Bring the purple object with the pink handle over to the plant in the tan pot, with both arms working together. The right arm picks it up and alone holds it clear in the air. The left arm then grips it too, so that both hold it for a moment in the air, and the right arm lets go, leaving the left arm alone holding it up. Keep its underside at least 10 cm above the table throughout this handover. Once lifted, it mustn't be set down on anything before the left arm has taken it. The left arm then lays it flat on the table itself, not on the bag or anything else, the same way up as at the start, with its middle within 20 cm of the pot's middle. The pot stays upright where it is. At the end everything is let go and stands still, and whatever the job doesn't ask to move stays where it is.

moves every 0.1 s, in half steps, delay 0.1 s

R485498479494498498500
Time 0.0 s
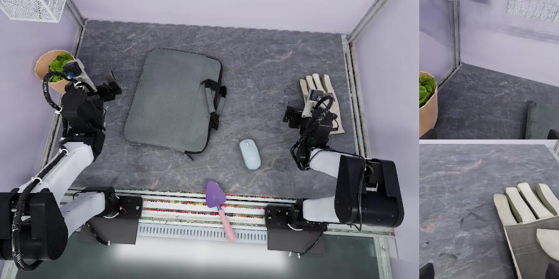C572 R585694351510545589599499490093 L413663357481518597597488522093

R470498459486494499500
R457496436480492497500
R448496424474490495500
R448510414468492494500
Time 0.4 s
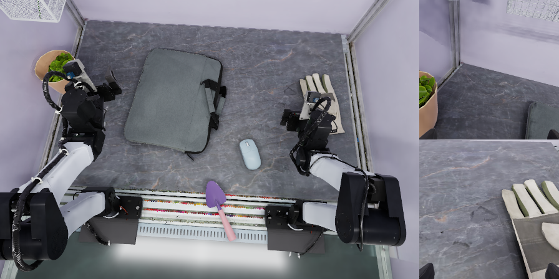C572 R581693347507547588600498493093 L413663357481518597597488522093

R469524431470496495500
R472534427466498494500
R472534421464498494500
R458522412464496494500
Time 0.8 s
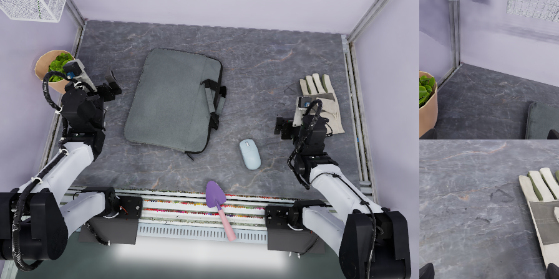C572 R573690339503555583600496499093 L413663357481518597597488522093

R471512431474498495500
R475510431472500493500
R473506431472500493500
R460494424472498493500
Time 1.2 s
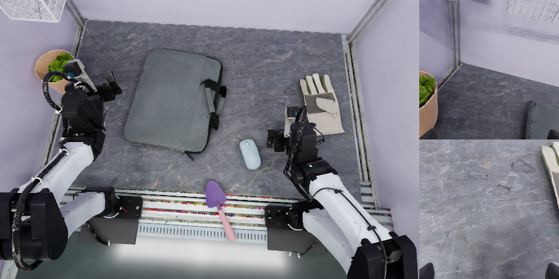C572 R565693327499568573600493507093 L413663357481518597597488522093

R477492441480502495500
R481496437478504493500
R481500431474504493500
R466494422474500491500
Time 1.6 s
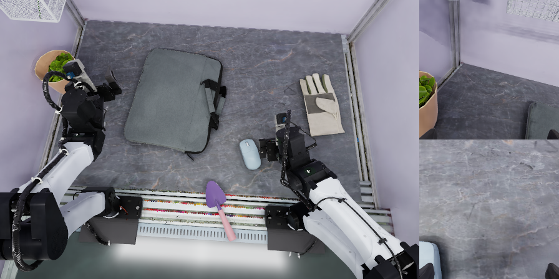C572 R557693318497576565599492513093 L413663357481518597597488522093

R479490443480502495500
R485492441480504493500
R483494435478504491500
R468492423476500491500
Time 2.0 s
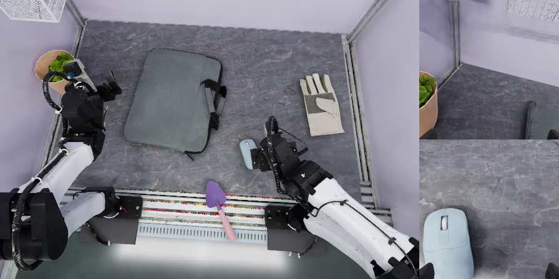C572 R550692309495583556598493519093 L413663357481518597597488522093

R479494441482504493500
R487494443482506491500
R483494437480506491500
R470490427475500489500
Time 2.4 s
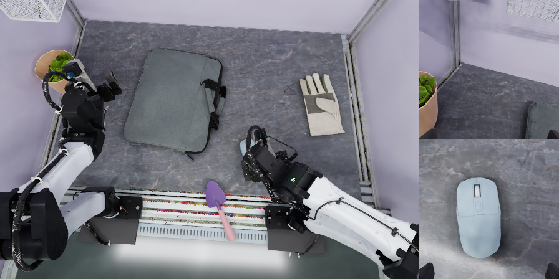C572 R543692300495588547597493524093 L413663357481518597597488522093

R481490445482504493500
R483494443480504493500
R479496435478502493500
R464496422474496491500
